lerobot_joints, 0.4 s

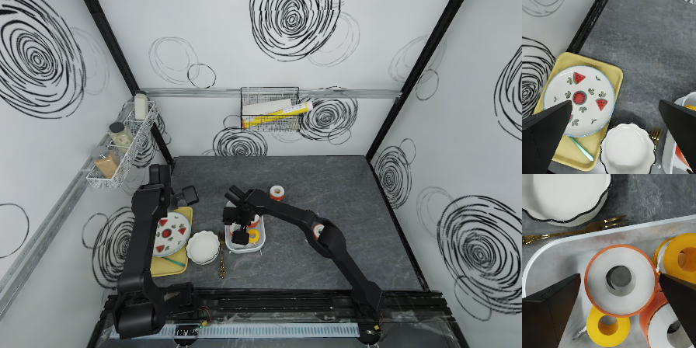R joints 55 135 117 -54 -10 -30, 278 149 73, 3 35 -93, 100 -6 1, 79. L joints 8 70 72 -61 -8 -14, 288 369 240, 48 21 -85, 41 -91 1, 85. Camera -123 58 896, 64 -1 -77, -1 -100 0
{"right_j1.pos": 55.3, "right_j2.pos": 134.8, "right_j3.pos": 116.7, "right_j4.pos": -53.7, "right_j5.pos": -10.4, "right_j6.pos": -29.7, "right_grip.pos": 92, "left_j1.pos": 7.8, "left_j2.pos": 70.2, "left_j3.pos": 72.1, "left_j4.pos": -61.3, "left_j5.pos": -8.4, "left_j6.pos": -14.2, "left_grip.pos": 99}

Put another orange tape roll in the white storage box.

{"right_j1.pos": 51.8, "right_j2.pos": 131.7, "right_j3.pos": 121.1, "right_j4.pos": -60.6, "right_j5.pos": -9.9, "right_j6.pos": -27.0, "right_grip.pos": 100, "left_j1.pos": 7.8, "left_j2.pos": 70.2, "left_j3.pos": 72.1, "left_j4.pos": -61.3, "left_j5.pos": -8.3, "left_j6.pos": -14.2, "left_grip.pos": 99}
